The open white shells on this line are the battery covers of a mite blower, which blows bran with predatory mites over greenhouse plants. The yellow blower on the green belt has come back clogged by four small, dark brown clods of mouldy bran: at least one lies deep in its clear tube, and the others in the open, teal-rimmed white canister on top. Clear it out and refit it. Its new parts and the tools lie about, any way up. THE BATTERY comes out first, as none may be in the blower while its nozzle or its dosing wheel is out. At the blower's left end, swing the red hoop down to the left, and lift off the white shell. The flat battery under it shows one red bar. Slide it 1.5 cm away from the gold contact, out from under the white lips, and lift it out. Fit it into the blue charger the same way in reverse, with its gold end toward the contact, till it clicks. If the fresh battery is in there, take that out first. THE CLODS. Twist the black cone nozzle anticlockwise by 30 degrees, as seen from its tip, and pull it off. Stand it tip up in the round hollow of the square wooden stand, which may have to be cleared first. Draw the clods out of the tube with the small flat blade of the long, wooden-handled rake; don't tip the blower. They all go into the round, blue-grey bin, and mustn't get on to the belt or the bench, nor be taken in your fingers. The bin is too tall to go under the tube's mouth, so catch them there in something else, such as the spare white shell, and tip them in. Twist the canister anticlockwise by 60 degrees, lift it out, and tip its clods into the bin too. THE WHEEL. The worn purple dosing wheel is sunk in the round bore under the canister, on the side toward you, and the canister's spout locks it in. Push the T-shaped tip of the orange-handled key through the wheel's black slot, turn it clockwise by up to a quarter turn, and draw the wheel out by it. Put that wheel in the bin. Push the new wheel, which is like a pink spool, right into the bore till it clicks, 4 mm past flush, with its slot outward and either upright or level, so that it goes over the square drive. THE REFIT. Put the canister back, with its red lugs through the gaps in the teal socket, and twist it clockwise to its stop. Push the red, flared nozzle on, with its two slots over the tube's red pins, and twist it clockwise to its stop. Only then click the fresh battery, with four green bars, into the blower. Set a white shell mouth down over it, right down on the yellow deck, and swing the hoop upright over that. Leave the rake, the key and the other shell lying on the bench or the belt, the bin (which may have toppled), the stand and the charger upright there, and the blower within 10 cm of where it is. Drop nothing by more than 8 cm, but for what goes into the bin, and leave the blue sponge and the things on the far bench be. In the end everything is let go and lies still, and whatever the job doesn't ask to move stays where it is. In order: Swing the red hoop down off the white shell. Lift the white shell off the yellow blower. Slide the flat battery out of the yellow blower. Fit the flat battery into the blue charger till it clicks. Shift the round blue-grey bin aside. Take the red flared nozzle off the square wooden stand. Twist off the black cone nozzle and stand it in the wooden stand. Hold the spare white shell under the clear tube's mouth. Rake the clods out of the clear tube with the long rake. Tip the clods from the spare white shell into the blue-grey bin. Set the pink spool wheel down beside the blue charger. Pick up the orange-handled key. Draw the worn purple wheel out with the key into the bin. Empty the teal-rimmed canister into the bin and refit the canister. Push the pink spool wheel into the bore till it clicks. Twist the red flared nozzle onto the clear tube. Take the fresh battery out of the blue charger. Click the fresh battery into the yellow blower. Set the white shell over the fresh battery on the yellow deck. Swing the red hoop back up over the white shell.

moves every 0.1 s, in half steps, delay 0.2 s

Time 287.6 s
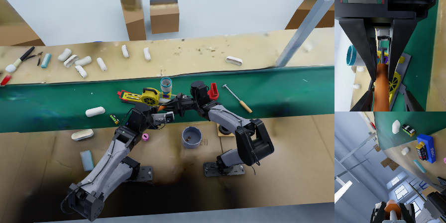C561 R491695363404526505518577439017 L488695358544553573518574436042

L496492509512496497500
L495492508511494498500
L495492508511496498500
L497490507508496498500
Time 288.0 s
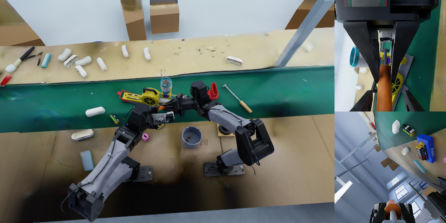C561 R491695363404526505518577439017 L488695358544550574518576438042

L498496504
L499498503
hold
hold
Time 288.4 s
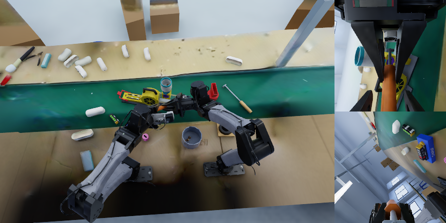C561 R491695363404526505518577439017 L488694359544547577519579441042

hold
hold
L501502497497500499460
L499502498497500499460
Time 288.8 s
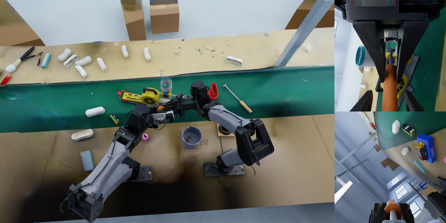C561 R491695363404526505518577439017 L488693359543546577519579442042

L500502500498500501481
L500500500500500500484
L498500501498500501484
L500500500500500500484
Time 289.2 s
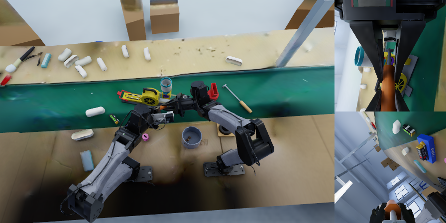C561 R491695363404526505518578440018 L488694359544547577519579441017

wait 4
R500502500500502500522
R500502500500502500522
R500502500500502500518
hold
hold
R503504501
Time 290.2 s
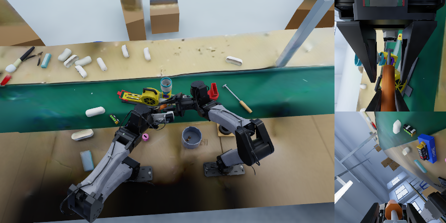C561 R491695363403526505518578439038 L488694359544547577519579441017

R520504490496498498500
R536502483493494497500
R548492487497496499500
R554486493499498498500
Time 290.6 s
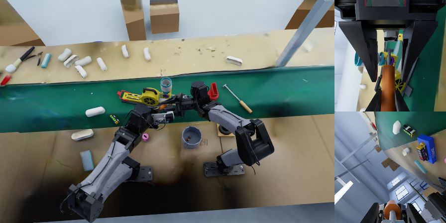C561 R492695363404526506517578439038 L488694359544547577519579441017

R536492490
R519498484496492500500
R504500484496490500500
R502498485496492500500
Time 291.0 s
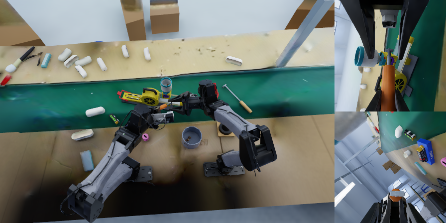C561 R499693364404526509516578440038 L488694359544547577519579441017

R503498489496494500500
R503498489496494500500
R502496492
R500494496
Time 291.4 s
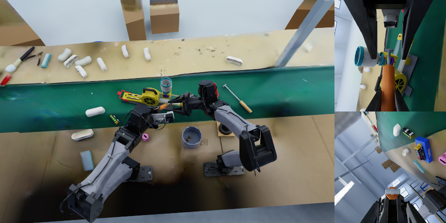C561 R499694363404527507517578439038 L488694359544547577519579441017

R500492500
R499490503
R499492503
R499494503
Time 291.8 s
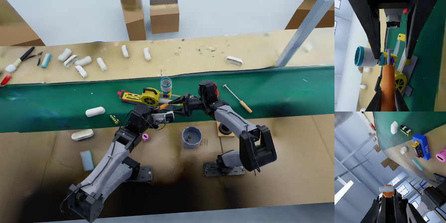C561 R500694362404527505518576438038 L488694359544547577519579441017

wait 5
L487504487493500500490
L475510473488502500490
L455510471480488494490
L443510476470474485490
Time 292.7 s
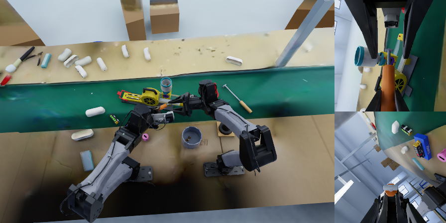C561 R500693362404526505518577439038 L487694359543547577519579441017

R501514513510510485500 L436508483458458476490
R504530526519518470500 L430498488453446468490
R503538536532526453506 L422490491452438463490
R502544538540528439506 L418496491452434463490
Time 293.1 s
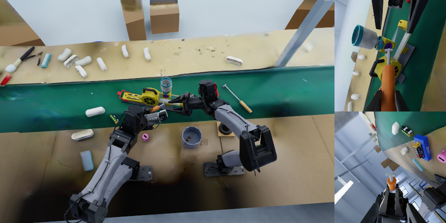C561 R500693363404528507519578440038 L478694357534553578534570437017

R500540539547528430508 L417504487452432463490
R507536543551530425505 L419506481455430464490
R513532546551530422507 L420504476457428463490
R519530547551530422505 L418504472458426465490
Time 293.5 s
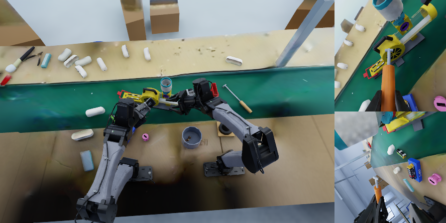C561 R498695367415547524533582454047 L465691359517562576566550444017

R523524549550530421507 L418504468461426465490
R525526550549530419505 L418506465461424465490
R526528552548530417508 L422508460461424465490
R530530550547530416506 L428506457462424467490
